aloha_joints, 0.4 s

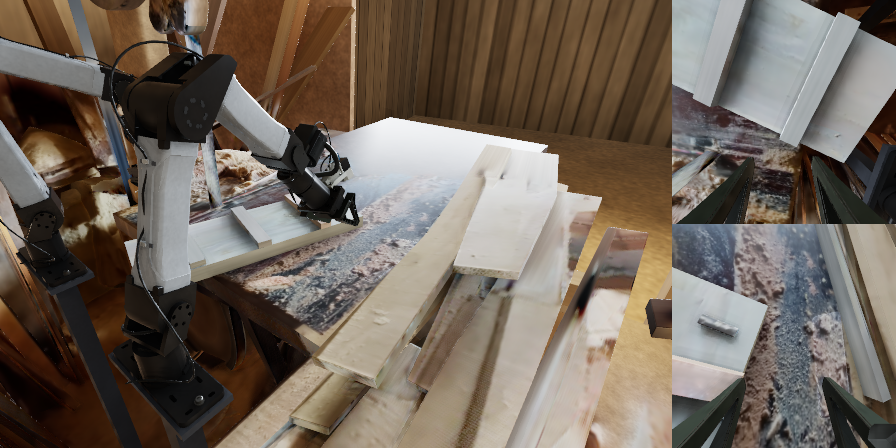R joints 12 108 66 -13 19 1, 460 -193 69, 60 -22 -77, -2 -97 26, 82. L joints -18 78 57 -59 11 65, 234 119 116, 9 -24 -97, -99 -11 -7, 60. Camera -148 -677 485, 68 56 -48, 63 -77 0
[-0.310, 1.370, 0.996, -1.031, 0.199, 1.134, 0.65, 0.201, 1.884, 1.149, -0.219, 0.333, 0.024, 0.88]

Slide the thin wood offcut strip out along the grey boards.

[-0.306, 1.299, 1.033, -1.019, 0.106, 0.988, 0.66, 0.162, 1.847, 1.021, -0.037, 0.619, 0.318, 0.90]
